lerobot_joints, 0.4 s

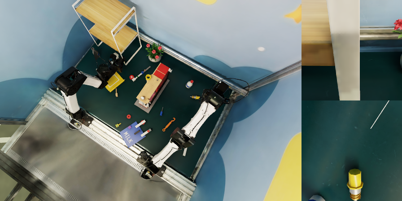R joints -7 145 152 -77 1 62, 551 -380 133, 33 -9 -94, -89 -36 -28, 43. L joints -6 118 43 71 -3 -1, 504 253 99, 99 -7 -9, -7 -100 3, 13. Camera 183 -180 1007, 18 11 -98, 53 -84 1
{"right_j1.pos": -7.0, "right_j2.pos": 145.3, "right_j3.pos": 152.4, "right_j4.pos": -77.0, "right_j5.pos": 1.3, "right_j6.pos": 62.2, "right_grip.pos": 47, "left_j1.pos": -5.6, "left_j2.pos": 118.5, "left_j3.pos": 43.4, "left_j4.pos": 71.0, "left_j5.pos": -2.8, "left_j6.pos": -1.2, "left_grip.pos": 14}

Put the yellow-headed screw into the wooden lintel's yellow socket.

{"right_j1.pos": -7.0, "right_j2.pos": 145.3, "right_j3.pos": 152.2, "right_j4.pos": -77.0, "right_j5.pos": 1.3, "right_j6.pos": 62.2, "right_grip.pos": 46, "left_j1.pos": -8.8, "left_j2.pos": 118.4, "left_j3.pos": 43.7, "left_j4.pos": 70.5, "left_j5.pos": -8.5, "left_j6.pos": -0.6, "left_grip.pos": 0}
